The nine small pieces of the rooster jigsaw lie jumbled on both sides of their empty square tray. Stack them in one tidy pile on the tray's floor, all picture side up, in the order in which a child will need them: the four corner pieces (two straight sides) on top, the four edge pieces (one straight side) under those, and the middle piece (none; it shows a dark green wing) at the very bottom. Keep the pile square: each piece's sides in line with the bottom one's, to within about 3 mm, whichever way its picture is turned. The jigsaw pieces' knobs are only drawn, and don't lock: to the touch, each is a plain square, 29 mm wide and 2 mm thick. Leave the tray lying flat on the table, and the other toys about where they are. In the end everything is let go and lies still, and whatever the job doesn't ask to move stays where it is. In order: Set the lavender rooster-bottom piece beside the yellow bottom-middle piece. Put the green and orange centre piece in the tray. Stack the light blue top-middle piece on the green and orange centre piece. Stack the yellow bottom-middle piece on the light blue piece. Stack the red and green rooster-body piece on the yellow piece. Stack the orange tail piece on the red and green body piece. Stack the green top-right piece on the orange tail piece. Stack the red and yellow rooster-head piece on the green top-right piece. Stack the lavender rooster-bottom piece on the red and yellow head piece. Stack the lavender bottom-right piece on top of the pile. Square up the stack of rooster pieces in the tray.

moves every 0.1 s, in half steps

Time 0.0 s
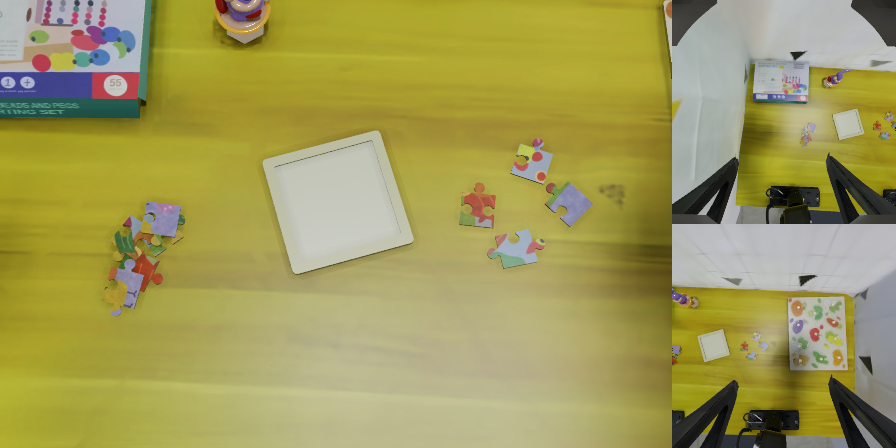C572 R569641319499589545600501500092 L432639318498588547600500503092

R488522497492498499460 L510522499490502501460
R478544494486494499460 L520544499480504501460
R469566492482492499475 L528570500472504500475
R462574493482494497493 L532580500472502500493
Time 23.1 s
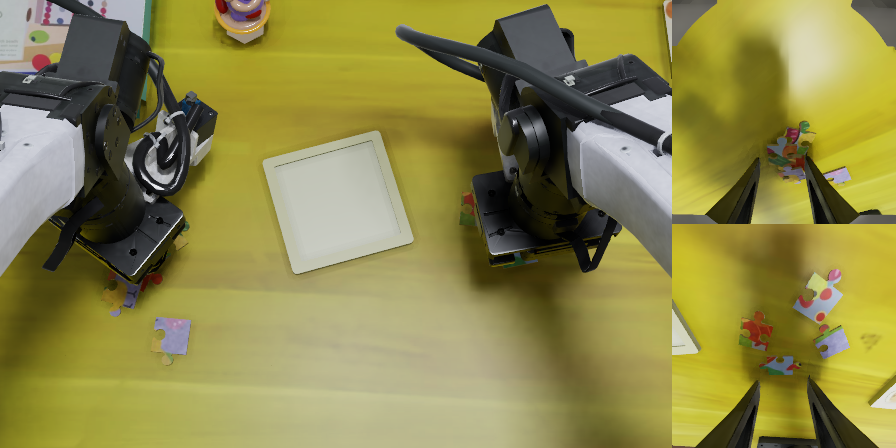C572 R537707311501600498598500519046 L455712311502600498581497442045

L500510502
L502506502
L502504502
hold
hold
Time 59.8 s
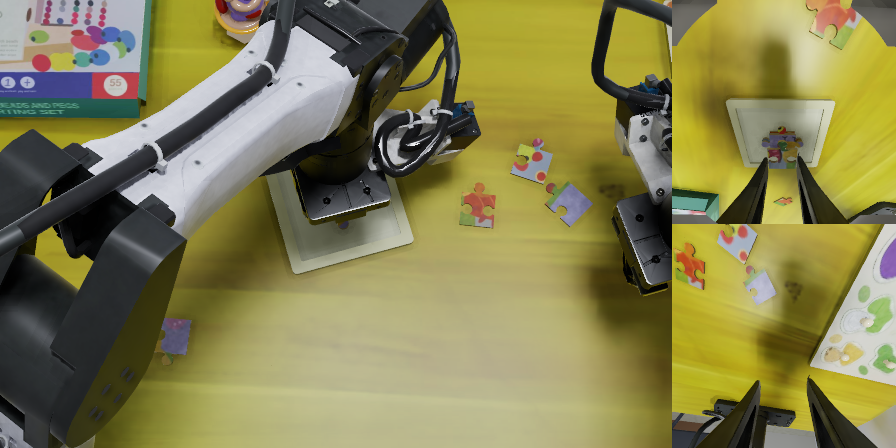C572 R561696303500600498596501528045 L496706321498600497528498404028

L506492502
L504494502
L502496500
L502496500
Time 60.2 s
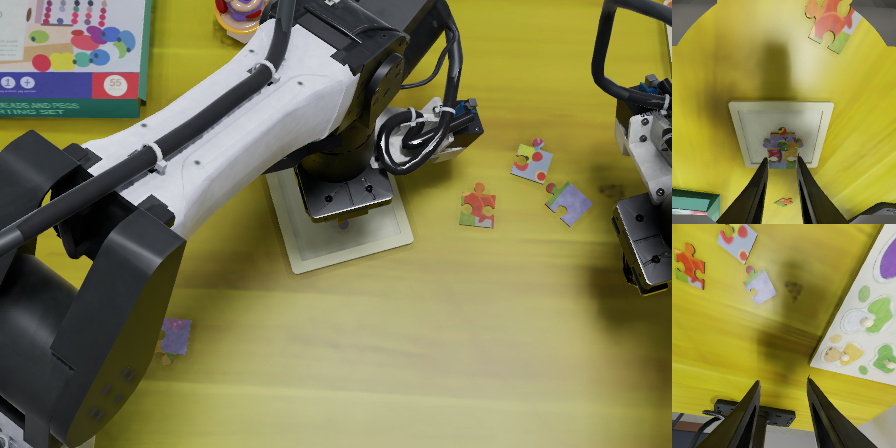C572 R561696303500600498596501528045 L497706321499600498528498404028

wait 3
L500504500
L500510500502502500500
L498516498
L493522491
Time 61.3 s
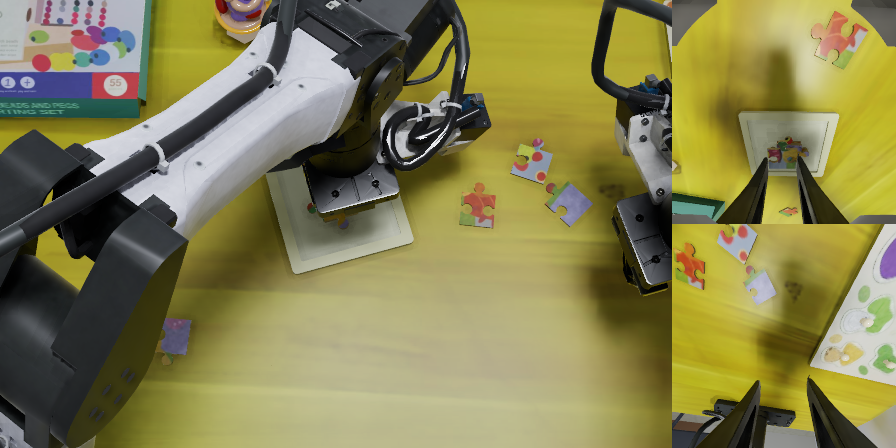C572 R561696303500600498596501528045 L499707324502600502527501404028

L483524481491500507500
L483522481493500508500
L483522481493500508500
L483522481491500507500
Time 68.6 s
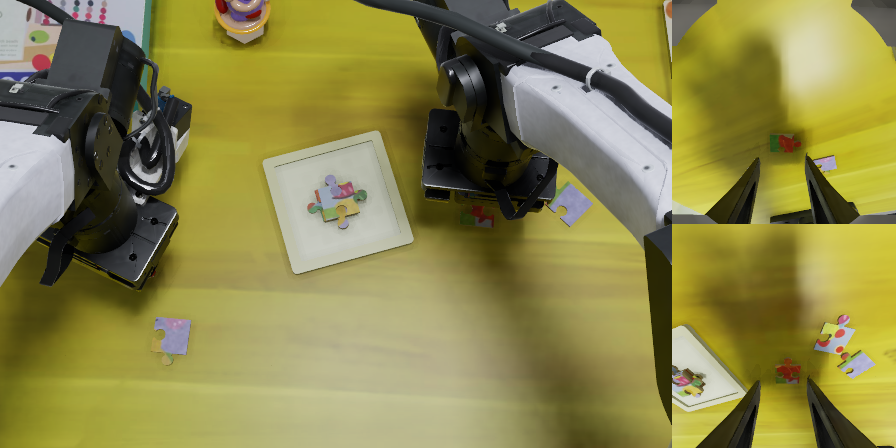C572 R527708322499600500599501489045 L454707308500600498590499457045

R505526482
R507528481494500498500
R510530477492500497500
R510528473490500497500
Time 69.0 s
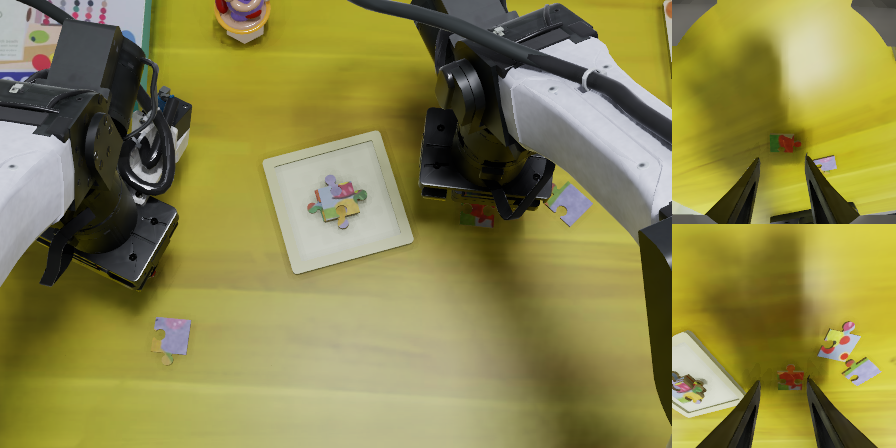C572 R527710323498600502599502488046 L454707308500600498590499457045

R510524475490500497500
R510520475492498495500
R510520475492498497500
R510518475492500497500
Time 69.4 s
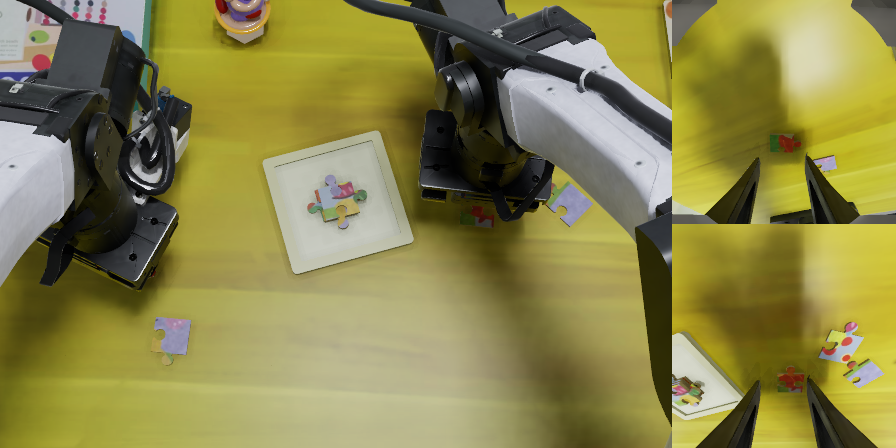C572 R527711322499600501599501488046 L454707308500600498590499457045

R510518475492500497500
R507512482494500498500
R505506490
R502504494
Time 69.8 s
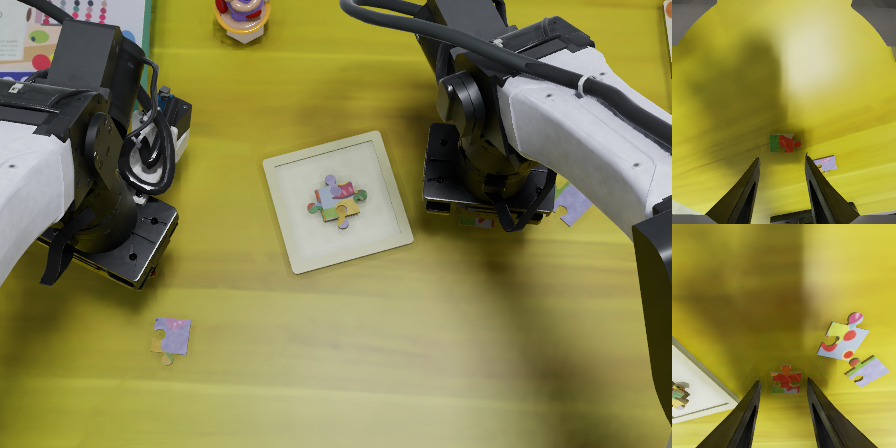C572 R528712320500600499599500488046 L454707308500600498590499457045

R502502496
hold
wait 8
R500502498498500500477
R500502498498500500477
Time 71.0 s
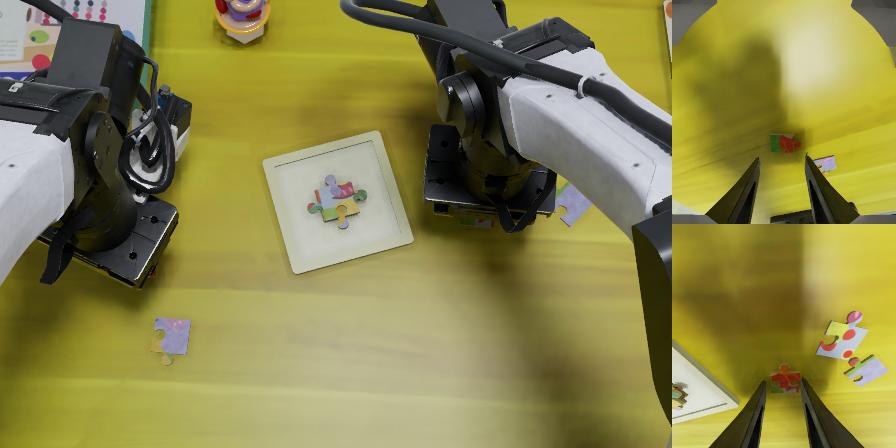C572 R528712320500600499599500488031 L454707308500600498590499457045

R500502498498500500489
R500502498500500500495
R498500498500500500495
R500502498500500500495
R500502498500500500505
hold
R498494500
R498488502504500502500
R495478508508500503500
R495470510512500505500
R475456510510486505500
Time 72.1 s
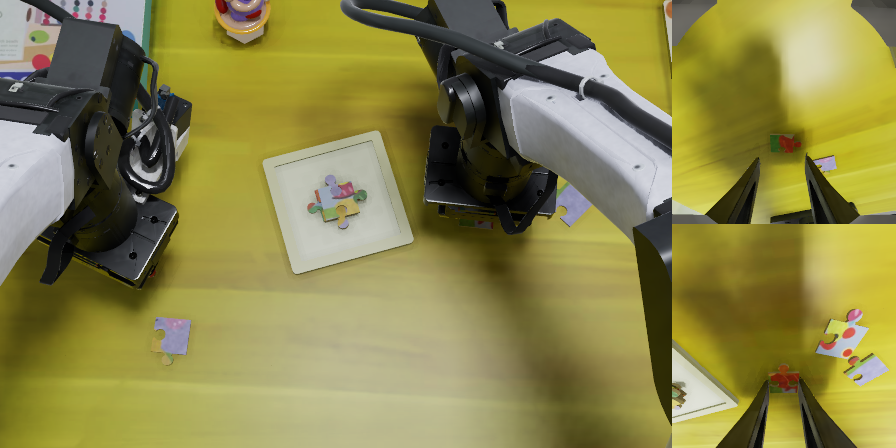C572 R528712319500600498599500489028 L454707308500600498590499457045

R455444511508474503500
R426438519508468505500
R407436535512468507500
R411448533510472505500
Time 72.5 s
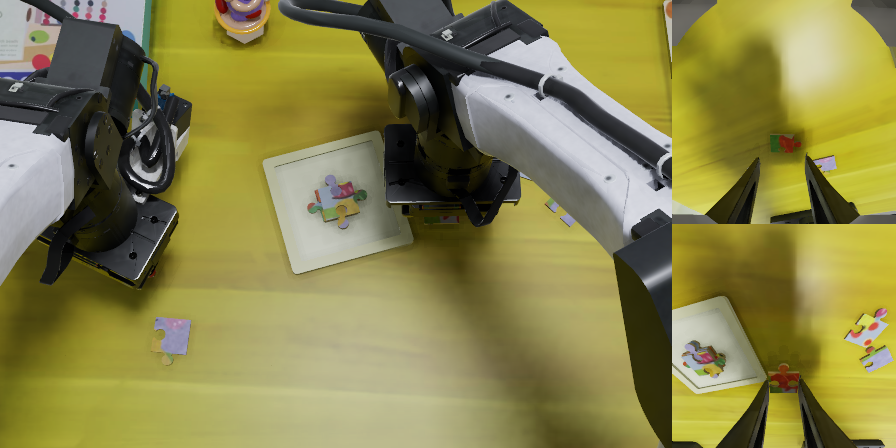C572 R518706319500600498600500504028 L454707308500600498590499457045

R414464526506474502500
R420470522506476502500
R424472522508478505500
R436472523508482505500
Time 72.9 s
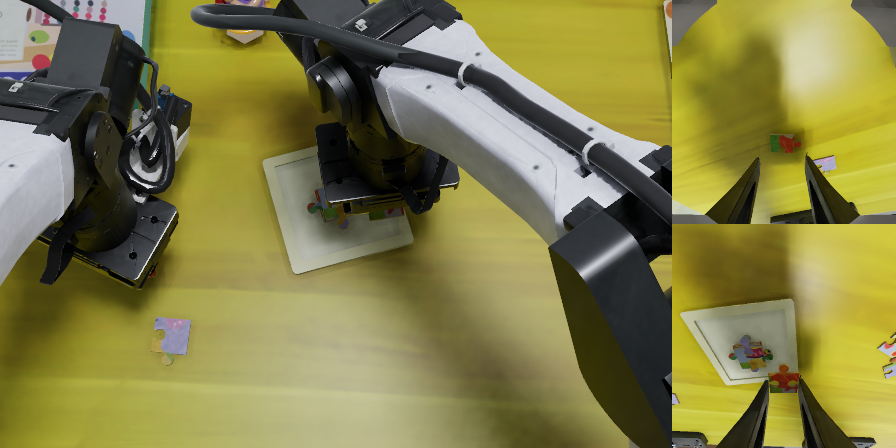C572 R507704319502600496599499516028 L454707308500600498590499457045

R446474522506484504500
R452478523506484504500
R458480521506484504500
R463480517506486504500
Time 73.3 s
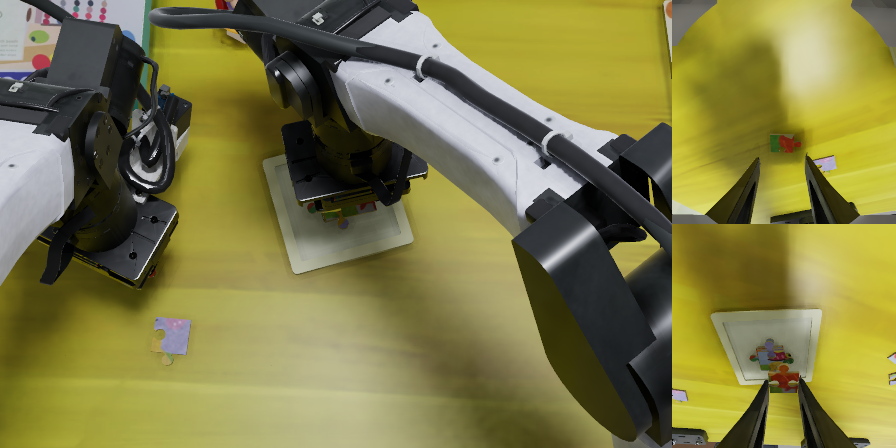C572 R502704320502600495597499523028 L454707308500600498590499457045

R469478518508488505500
R475484518508492505500
R479490518508494505500
R483496519508496505500
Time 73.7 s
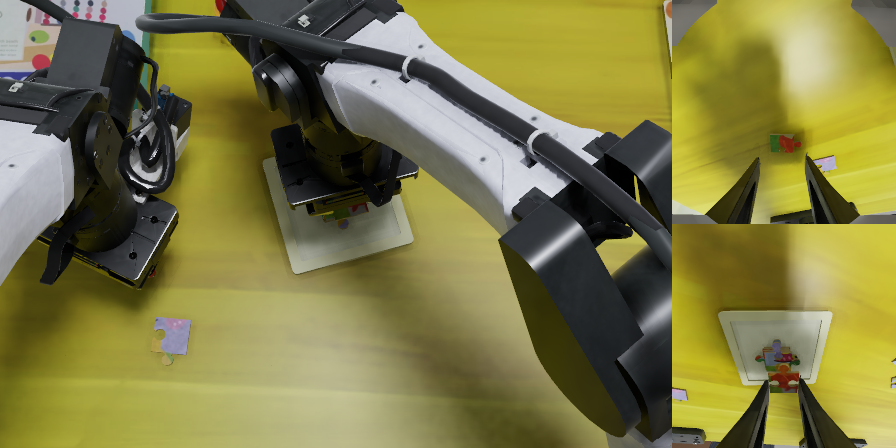C572 R500705320503600495596498526028 L454707308500600498590499457045

R485494517508496505500
R485492517508498505500
R487492513506498504500
R487492513506498502500
R487492513506496502500
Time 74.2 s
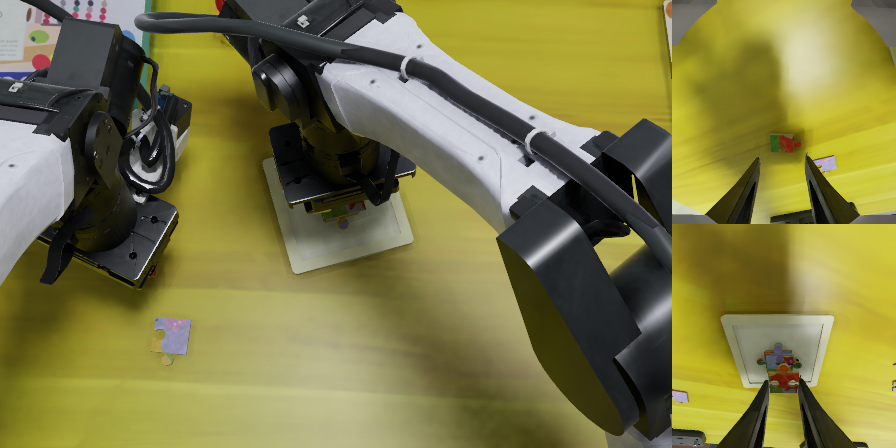C572 R500705320502600496596499526028 L454707308500600498590499457045

R489492513506496502500
R489490513506498504500
R491488513506498502500
R493488512
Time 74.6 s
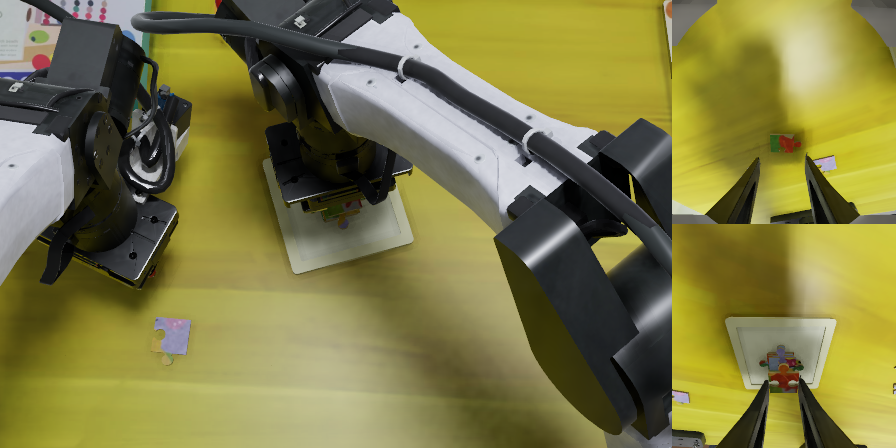C572 R499705321501600497596500527028 L454707308500600498590499457045

R495490508
R498496502
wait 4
R500506500 L498510500
R498510500 L496518498500502500500
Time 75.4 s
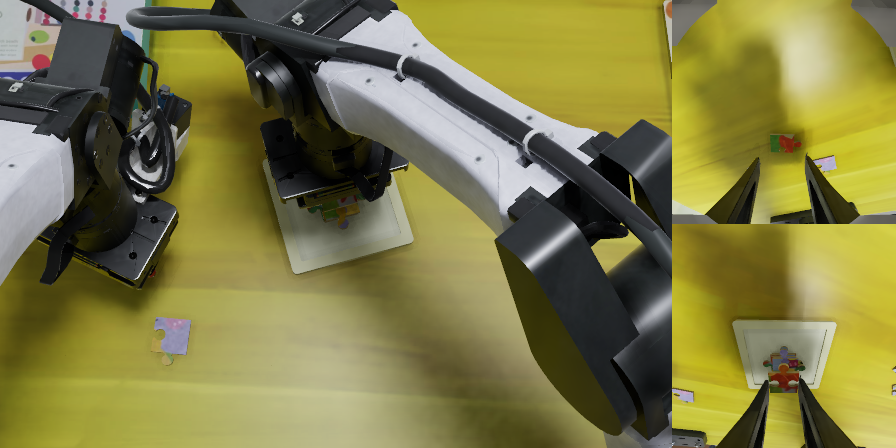C572 R498704322500600498596500528028 L454707309500600499590499457045

R498514500 L496524496
R500516498 L495526490498504500500
R504520496 L495532482494504502500
R504524494 L496536478492504501500
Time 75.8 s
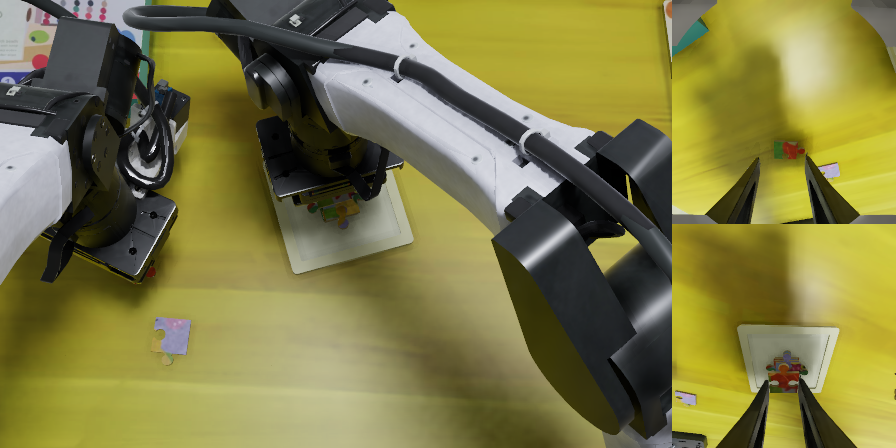C572 R496705323499600500596501528028 L454708311501600502590500457045

R507524492 L497536480492504501500
R511526489494500496500 L498536478490504501500
R511526487494500496500 L498534478492504501500
R513524487494500496500 L498528478492504501500
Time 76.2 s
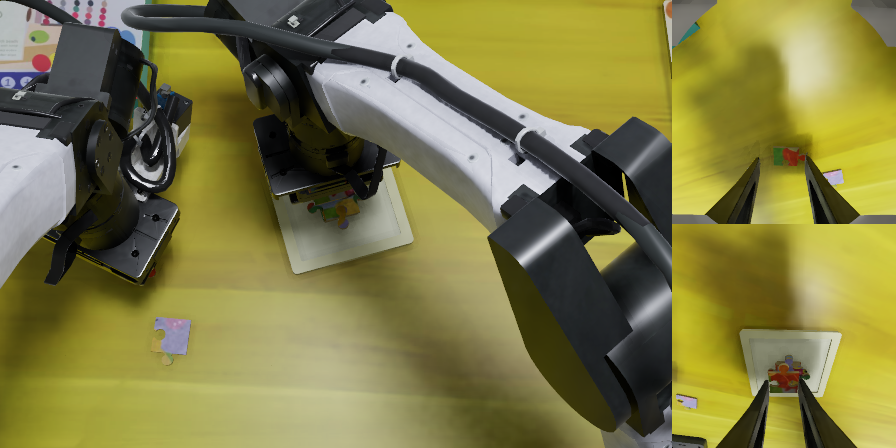C572 R496705323498600500596501528028 L454710311501600502590500457045

R513524487494500496500 L496524476492504501500
R513524485492500495500 L498522478492504501500
R515524485492500495500 L498522478492504501500
R515524485492500495500 L497522480492502501500
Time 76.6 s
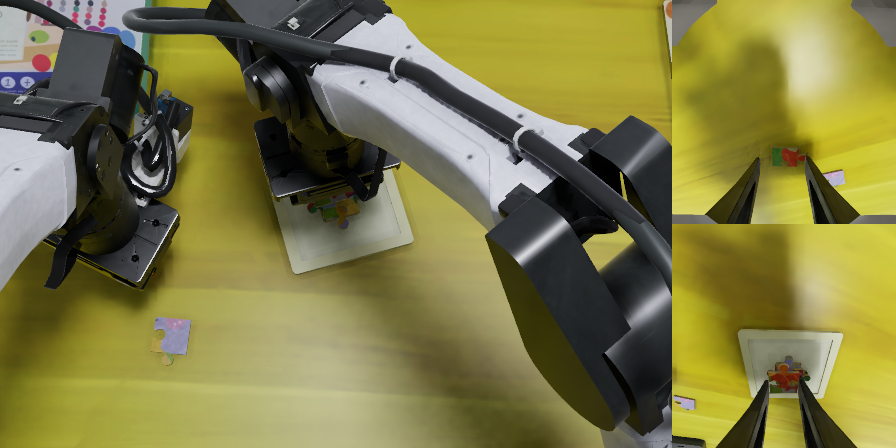C572 R496707323499600500596501529028 L453711309501600501590500456045

R511518487494500496500 L497518484494502502500
R507510492 L499510492
R504504498 L500504496
hold
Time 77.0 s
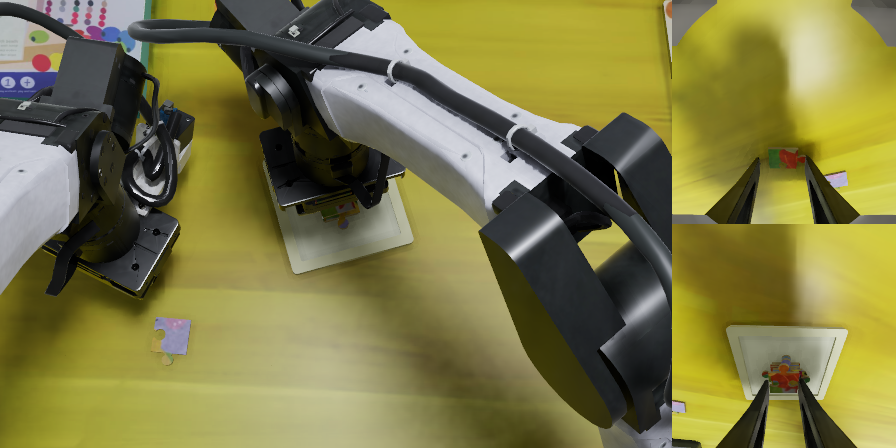C572 R497708321501600498596500529028 L453713308500600499590499455045

hold
L500502498
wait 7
R498492500502500502500
R498486502
R502482502
R506476504500502500500
R504478504
R499478508
R495482512506502504500
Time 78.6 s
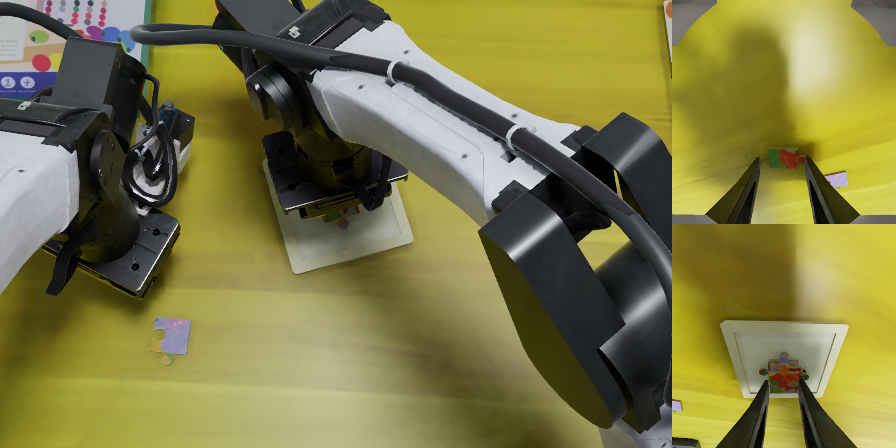C572 R498708320502600496596499529028 L453713308500600499590499455045

R495486512506502504500
R497490510
R497494510
R499494508
R502496504
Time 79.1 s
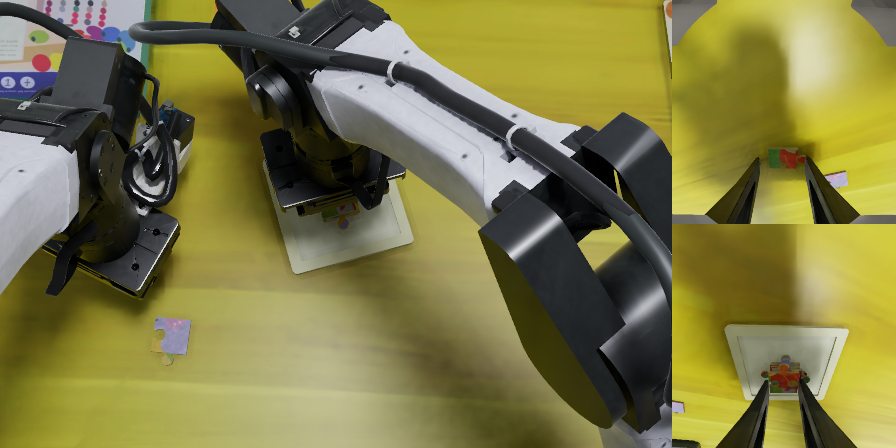C572 R497709321501600498596500529028 L453713308500600499590499455045

R502498502
R502498502
R502496504
R502494504
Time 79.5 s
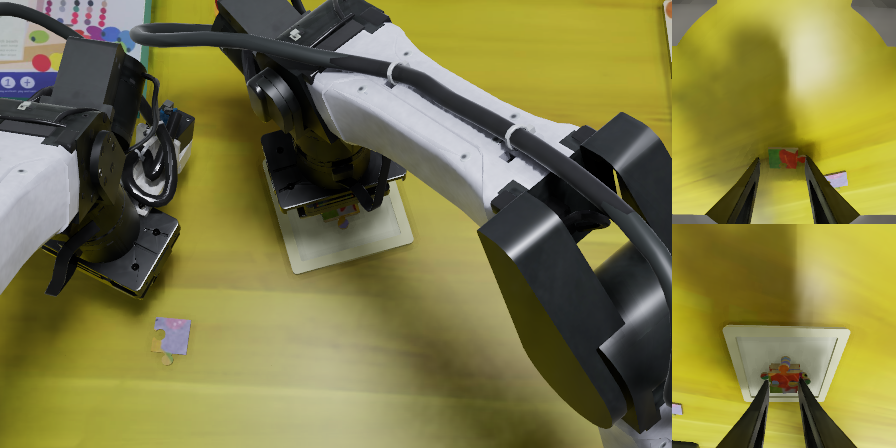C572 R498709321501600498596500529028 L453713308500600499590499455045

R502494504
R502494504
R502494504
R502494504
R502494502
R500494502
R500494502
R500494502
R500494502
R498494502
R498494500
R498494500
R498496500
R498496500
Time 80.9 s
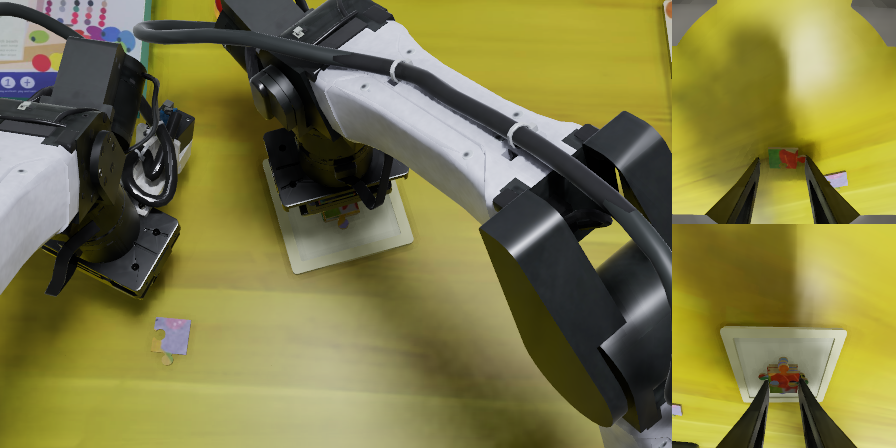C572 R498709322501600498596500528028 L453713308500600499590499455045

R498496500500500500518 L500502498498500500477
R498496500500500500518 L500502498498500500477
R498496502500500500510 L498502498498500500489
R498496502 L498502498498500500495
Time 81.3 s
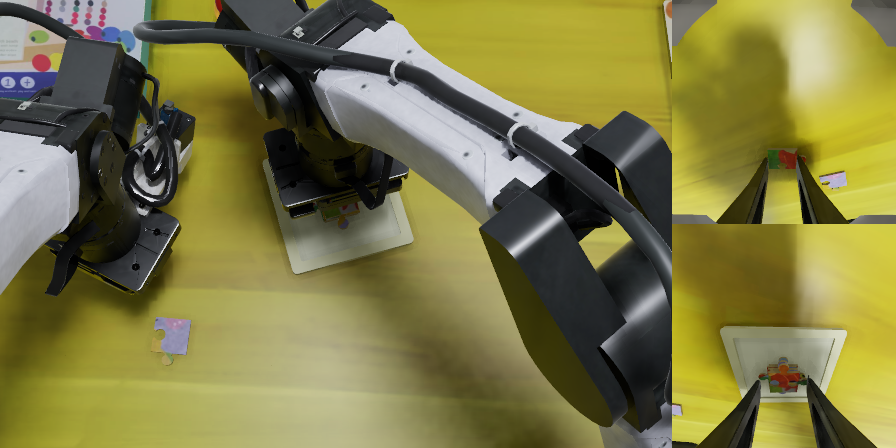C572 R498709322501600498596500528045 L454713308501600499589499455028

R498496502 L498502498498500500495
R498496504 L498502498498500500495
R498496504 L498502498500500500505
R498496504
R496490504504500502500
R496484506
R496476506506500504500
R493468508508500507500
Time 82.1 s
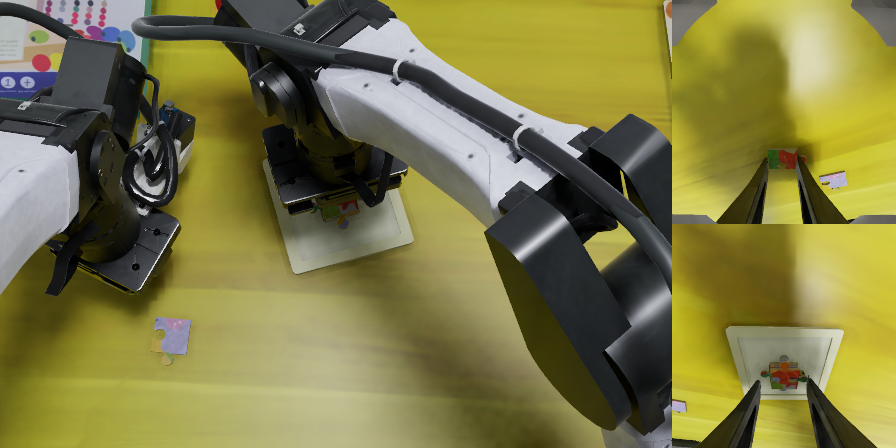C572 R498707322500600499596501528045 L454713308501600499589499455028

R493462508509500509500 L500496500
R493460508511500509500 L500490502504500498500
R517462509506514506500 L501480508508500499500
R543464509500530502500 L503470510512500497500
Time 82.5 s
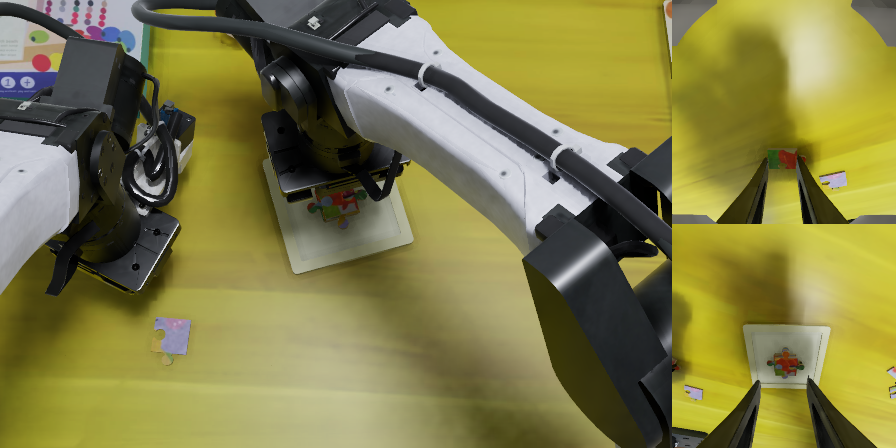C572 R498700323496600504597503526045 L454713308501600499589499455028

R569480513496538500500 L515464515512490497500
R581494516496540498500 L529458520510480497500
R585506510494536498500 L538454523508470497500
R592520501490534495500 L557448536510464497500
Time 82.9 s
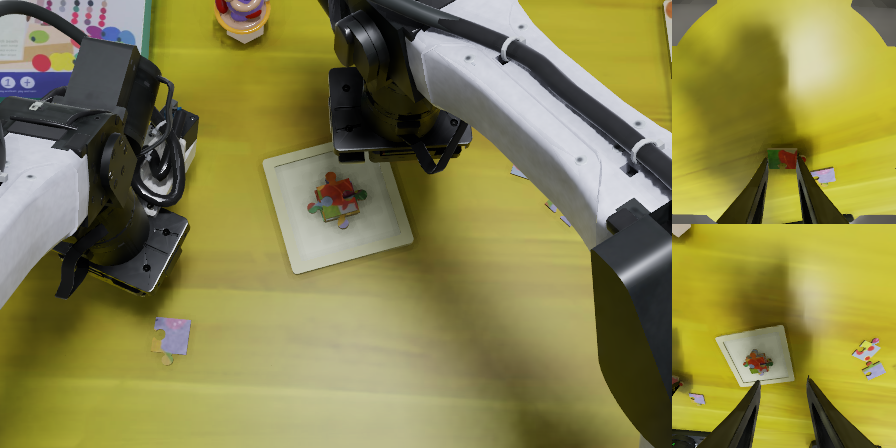C572 R510697328496600505600504505045 L456711307500600499592499461028

R592528497490532495500 L569448545512460497500
R590530497490530495500 L575452546510458497500
R588530499490530497500 L577458542506456496500
R586530502492532497500 L579458542506456496500
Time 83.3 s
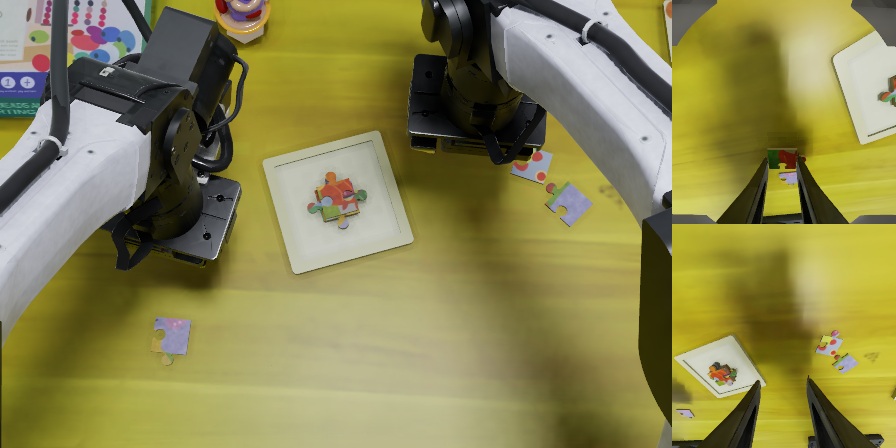C572 R526699329498600501599502488045 L467707312499600499597501476028

R584532502494532498500 L579460540506456496500
R570530499494528498500 L583462540508454497500
R556528496492526497500 L589464541508450497500
R541524493494522500500 L580466536506456494500
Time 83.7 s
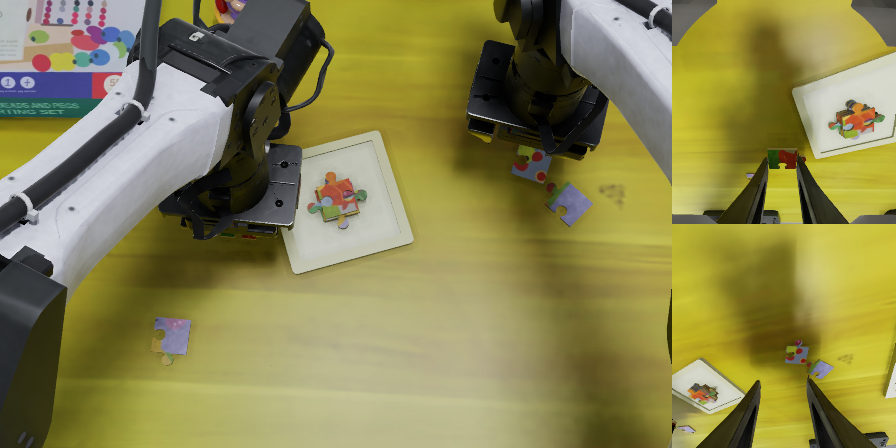C572 R537701332499600500596501472045 L479705316498600498600502493028

R525526490494514500500 L578468536506456494500
R513530487494508500500 L574470534506458494500
R505528486494504498500 L574470532506462494500
R505528484494504498500 L564470525504468494500
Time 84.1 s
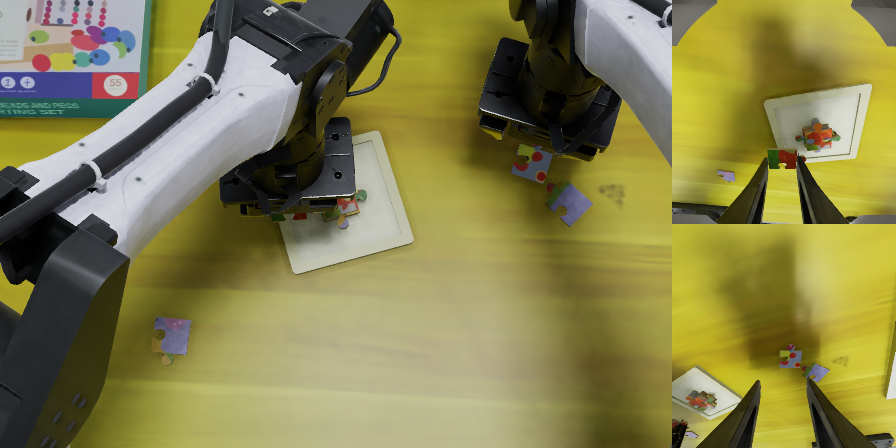C572 R538702332499600501595501469045 L489705319497600497599503510028

R505528484494502498500 L555472522506470494500
R503530484492502499500 L549474520506472494500
R503528484492502499500 L543474517504474494500
R503528486492502499500 L539474517504478494500
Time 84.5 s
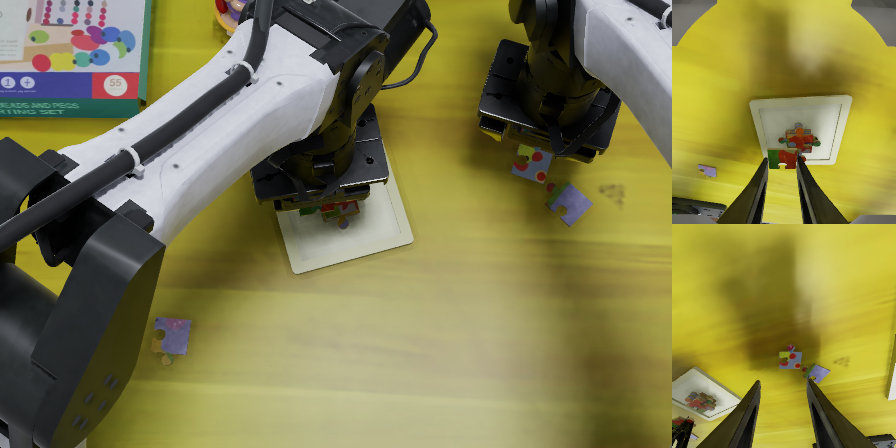C572 R538703332499600501595501468045 L494705321497600497598504521028

R505528486492502499500 L533474516505482492500
R505528486494502498500 L529478512505488492500
R505530486494502498500 L525484510505492492500
R505530484492502497500 L523490510505494492500
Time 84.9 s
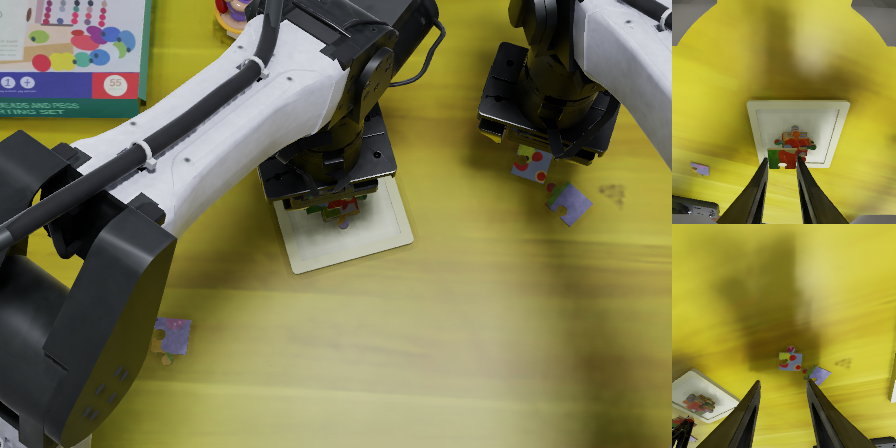C572 R538704331499600501595501468045 L495706321496600497597504526028

R503524486492502499500 L521488508505496492500
R503518492 L521486508505496492500
R502516494 L520486505505496492500
R502510496 L520486505504496494500
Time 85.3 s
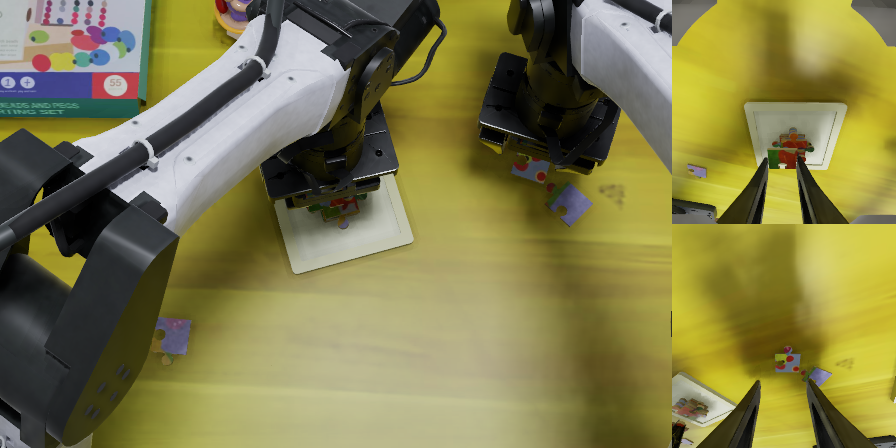C572 R539706330499600498595500467045 L495706322497600498596503526028

R500504498 L518486503502498494500
L518486501502498494500
L516486503502498494500
L512486505502498494500
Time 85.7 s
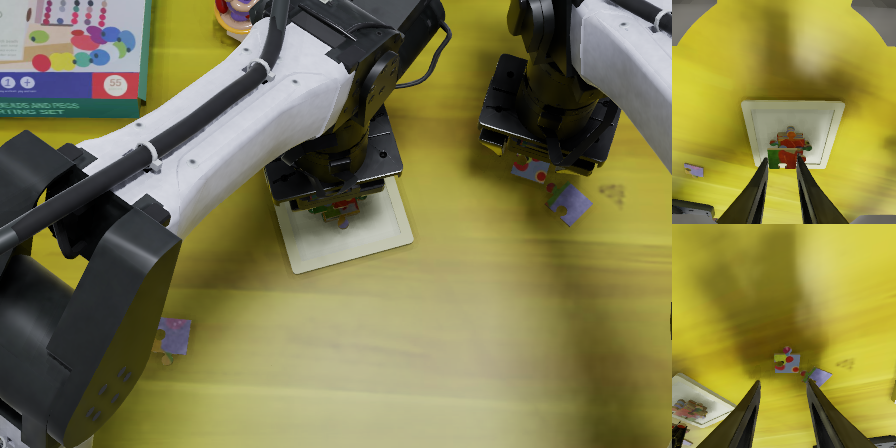C572 R539706330500600498594500467045 L496706322497600498596503527028

L510486507
L507486509
L506488506
L502492502
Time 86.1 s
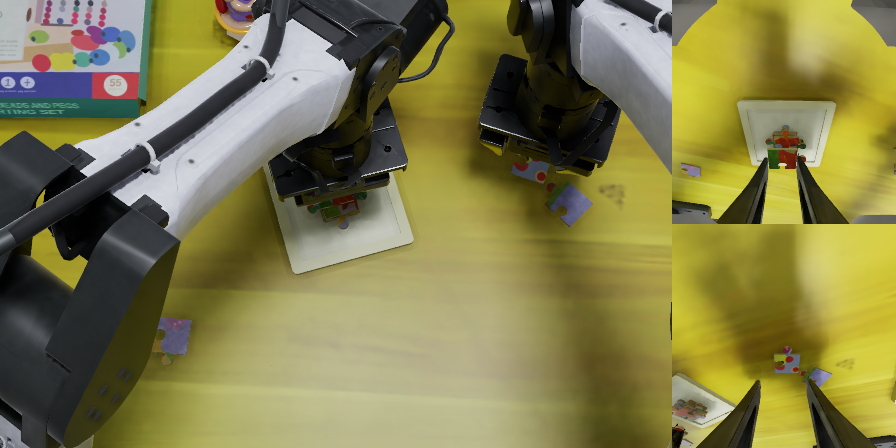C572 R539707330500600498594500467045 L497705323499600499596501527028

L500494500
L500496500
L500496500
L500496500
L500496500
L500496502
L500496502
L500496502
L500496502
L500496502
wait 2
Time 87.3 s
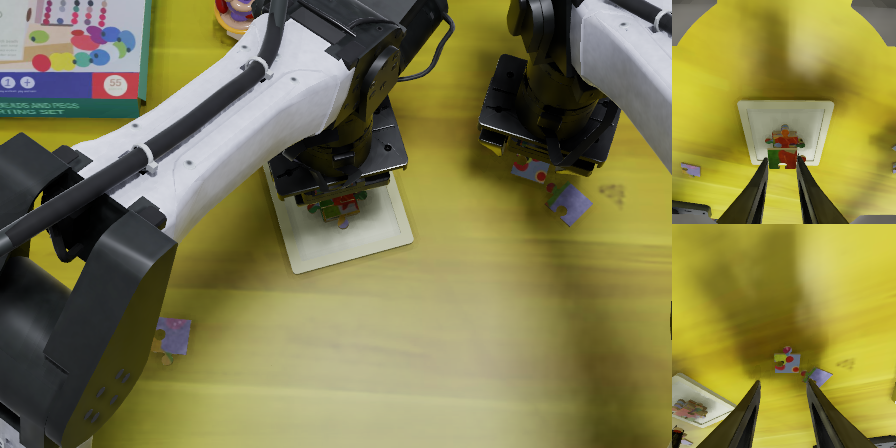C572 R539707330499600498594500467045 L497704323500600499596501528028

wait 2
R504510502 L502506498500502500500
R506516502 L502512496500504502500
R508520501 L502518494
R506516498 L504520494500506502500
